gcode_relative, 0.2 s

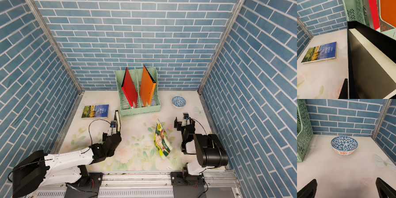R 359 -325 108, 97 -9 -21, -7 -99 11, 91. L 269 160 141, 94 11 -33, 3 -97 -23, 2. Camera -119 -56 899, 64 -2 -77, -1 -100 2

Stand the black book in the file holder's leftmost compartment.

T2 G91 G1 X0.0 Y-4.0 Z-1.6 A-3.6 B-0.8 C-0.4 S0.0
